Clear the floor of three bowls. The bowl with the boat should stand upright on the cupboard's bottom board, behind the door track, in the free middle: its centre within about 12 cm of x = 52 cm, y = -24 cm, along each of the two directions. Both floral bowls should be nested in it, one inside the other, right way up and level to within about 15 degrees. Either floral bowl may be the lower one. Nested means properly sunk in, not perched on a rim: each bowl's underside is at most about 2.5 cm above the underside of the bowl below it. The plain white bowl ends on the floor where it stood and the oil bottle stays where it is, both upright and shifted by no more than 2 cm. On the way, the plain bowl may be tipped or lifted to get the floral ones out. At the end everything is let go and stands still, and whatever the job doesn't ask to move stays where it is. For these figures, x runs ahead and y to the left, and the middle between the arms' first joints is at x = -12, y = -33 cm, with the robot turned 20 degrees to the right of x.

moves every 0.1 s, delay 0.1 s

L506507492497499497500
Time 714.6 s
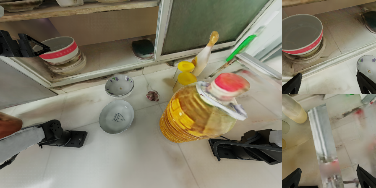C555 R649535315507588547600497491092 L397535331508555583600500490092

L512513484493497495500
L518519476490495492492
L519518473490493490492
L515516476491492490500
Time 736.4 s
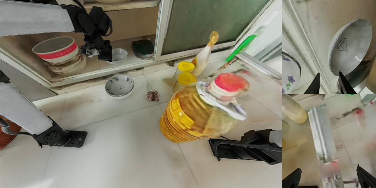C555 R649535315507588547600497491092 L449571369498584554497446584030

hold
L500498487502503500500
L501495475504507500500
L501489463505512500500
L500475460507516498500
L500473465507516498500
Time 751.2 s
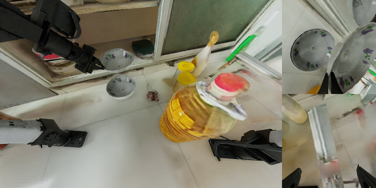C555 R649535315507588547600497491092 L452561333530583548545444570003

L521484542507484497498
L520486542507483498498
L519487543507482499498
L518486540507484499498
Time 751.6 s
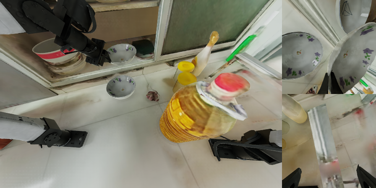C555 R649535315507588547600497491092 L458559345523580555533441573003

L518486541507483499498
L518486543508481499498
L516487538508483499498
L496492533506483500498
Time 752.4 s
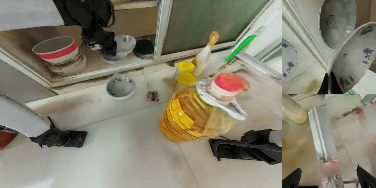C555 R649535315507588547600497491092 L461558364507576564511435575003

L473499532504489501498
L482497524504492502498
L487500519503494502498
L491503517503495502498
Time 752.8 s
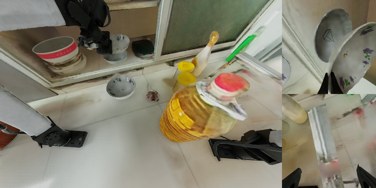C555 R649535315507588547600497491092 L453560370501576565504435576003

L491506517503495501498
L489509515502495502498
L488513512501495503498
L488516509499496504498
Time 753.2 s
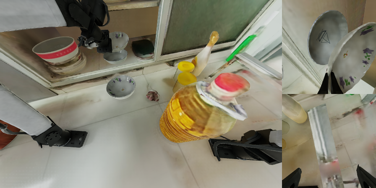C555 R649535315507588547600497491092 L452559374501573568500432573003

L489517508499496504498
L489516509499496504498
L489516509499496504498
L490514508499496504498
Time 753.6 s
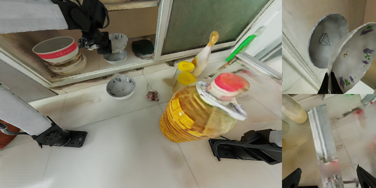C555 R649535315507588547600497491092 L451561375500573568499432573003

L492513506499497504498
L493511505499497504498
L494509505499497504498
L494509505499497504498
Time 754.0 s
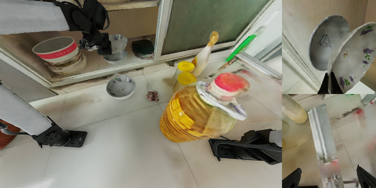C555 R649535315507588547600497491092 L450563375500573568499432573003

L494509506499497504498
L494506505500498503498
L495501504
L496497502
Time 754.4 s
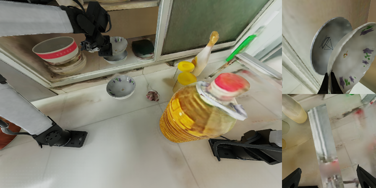C555 R649535315507588547600497491092 L449566376497574567500433574003

L499496501
L500497501
L501497500
L501498500
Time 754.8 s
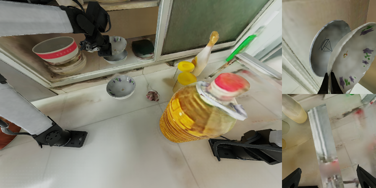C555 R649535315507588547600497491092 L448565377495574567499433574003

L501498500
L501498500
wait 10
L499513499499500499498
L498527499
L497536497495500500498
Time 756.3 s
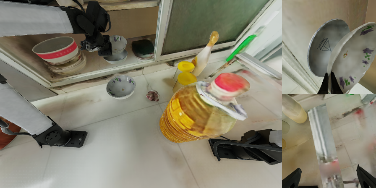C555 R649535315507588547600497491092 L449566378497572570499430572003

L495539493491500501498
L497532495493500500498
L498534496494500500498
L499534496494500501498
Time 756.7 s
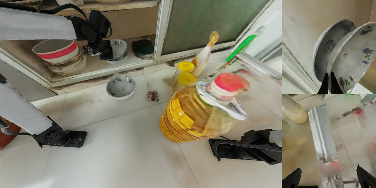C555 R649535315507588547600497491092 L448572377497574567499433574003

L499530496494500501498
L498525497495500501498
L498521497496500500498
L498518498496500500514
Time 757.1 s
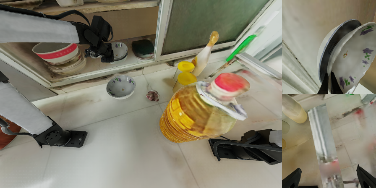C555 R649535315507588547600497491092 L448575377497575567499433575003

L498517499495500501507
L498515498495500501507
L498513498495500501500
L499504493495500501500
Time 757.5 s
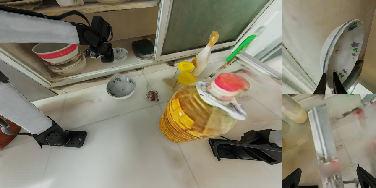C555 R649535315507588547600497491092 L448575377497574567499433574013

L499496488495500501500
L501480475496500500509
L502467463497500500509
L504471472499500498505
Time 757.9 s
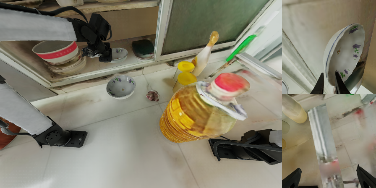C555 R649535315507588547600497491092 L446572373495577564500436577019

L508483485
L505503492
L504515492495500501500
L504516492495500501500
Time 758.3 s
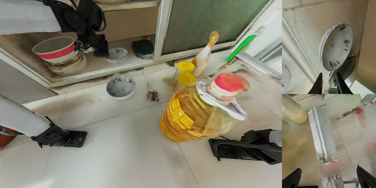C555 R649535315507588547600497491092 L446562370496574568498432574021

L505516492494501501500
L504515493495501501500
L503513496496501501500
L502512498497501501500
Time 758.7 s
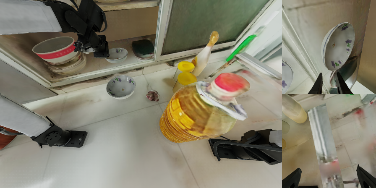C555 R649535315507588547600497491092 L447563368496575566498434575021

L501512498497501501500
L501511498497500501500
L501509498
L501506499
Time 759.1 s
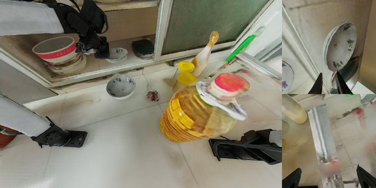C555 R649535315507588547600497491092 L447565368496576565499435576021

L500503499
hold
hold
hold
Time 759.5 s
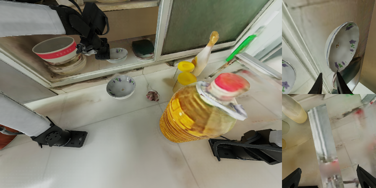C555 R649535315507588547600497491092 L448566368496576564499436577021

hold
L500497487498504499500
L501495474497508499500
L502492462496513499508
L503482458498517498508
L503480464499516498500
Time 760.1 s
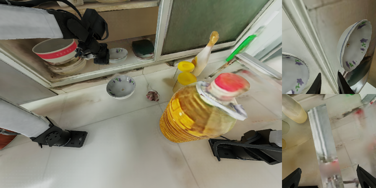C555 R649535315507588547600497491092 L447569359499581558505442581027

L502489464498518499500
L502499462496520501500
L502500469497517501500
L503499470497518501500
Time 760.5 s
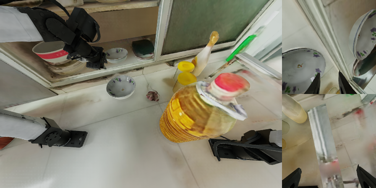C555 R649535315507588547600497491092 L447569347508585552518447583029

L502502466497520501500
L501500472498517500500
L502500471498518500500
L502503467497520501500
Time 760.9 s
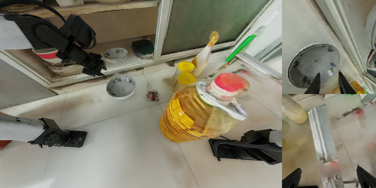C555 R649535315507588547600497491092 L446573337514588545532453582029

L501502472498517501500
L502501473498517500506
L502501474498516500506
L501502473498516500500
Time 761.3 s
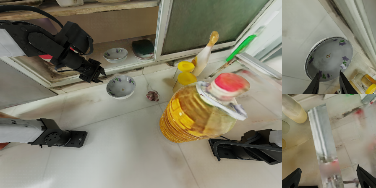C555 R649535315507588547600497491092 L446577326519592535547460579034

L502498483500512499500
L502497486500511499500
L501497486500510499500
L501498485500510499500
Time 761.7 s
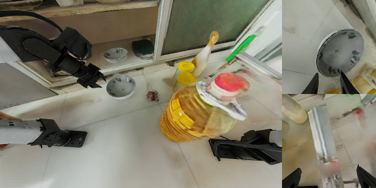C555 R649535315507588547600497491092 L446579321521593531554463575034

L501496488501509499500
L502496490501508499500
L501496490501507499500
L501496490501507499500
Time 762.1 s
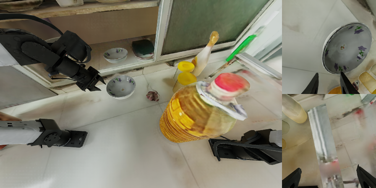C555 R649535315507588547600497491092 L446580318522594527559465572034

L501496490501507499500
L501495493502506499500
L501495496502504498500
L501494498502503498500
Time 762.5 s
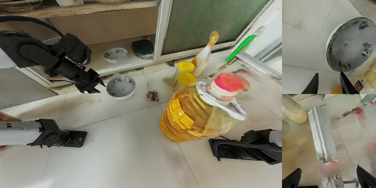C555 R649535315507588547600497491092 L446581315523594524563467570034

L501493499502503498500
L501493500503502498500
L500493500503502498500
L500494500
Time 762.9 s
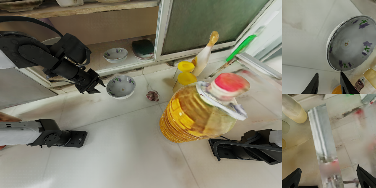C555 R649535315507588547600497491092 L446581314524594525564466569034

L501497501
L500499501
hold
hold
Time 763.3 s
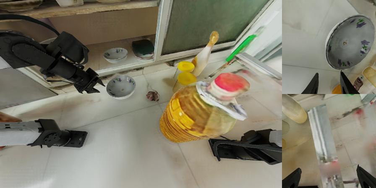C555 R649535315507588547600497491092 L446579314525593526564464568034

L502514504498499502500
L504529508496499504500
L505540509494498506500
L504544506493498506500
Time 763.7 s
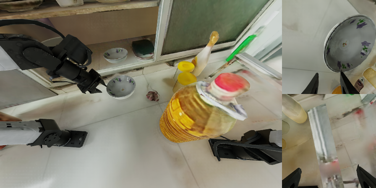C555 R649535315507588547600497491092 L447584316524594525565465568034

L504541505495498505500
L501536503496499504500
L499534500496499504500
L496528496496499504500
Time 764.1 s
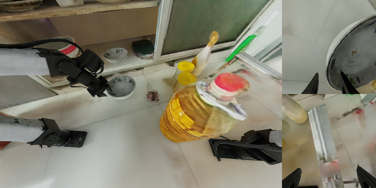C555 R649535315507588547600497491092 L448596318521596521566471569034

L493525493496498504500
L491524491497498504500
L489526489496499504500
L486529486494499506500
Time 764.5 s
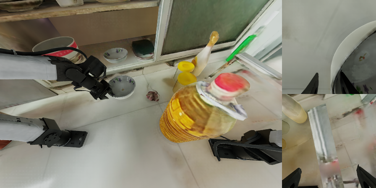C555 R649535315507588547600497491092 L448602318521596521566471569035

L485530485493499507500
L485531485493498507500
L485532485493498507500
L486529486493498507500
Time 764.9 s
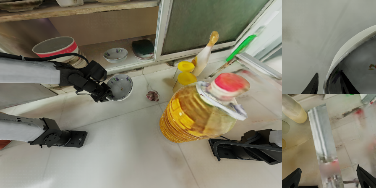C555 R649535315507588547600497491092 L446608315519596518566473570035

L488525489494498506500
L492520494496499505500
L491522493496499505500
L490521492496498506500
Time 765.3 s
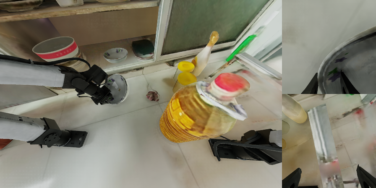C555 R649535315507588547600497491092 L446610315519597518566474570035

L488521490498498504495
L487520489500498501495
L485519487504498498489
L483518485506498496491
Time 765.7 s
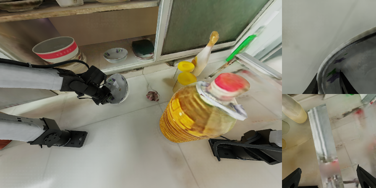C555 R649535315507588547600497491092 L447611316525593526564464567030

L483517483506499494487
L483517482506499494490
L484517484501499498495
L485517485496499502500
